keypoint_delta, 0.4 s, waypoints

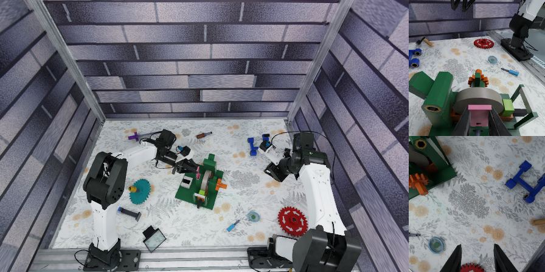R 265 696 400, -29 86 41, 74 -7 67, 40. L -38 758 430, 91 30 -29, -29 -3 -96, 23. Camera 903, 0 78 63, 100 0 0

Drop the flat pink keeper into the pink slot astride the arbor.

R500500500497501497504500503 L503504499507492518494490474
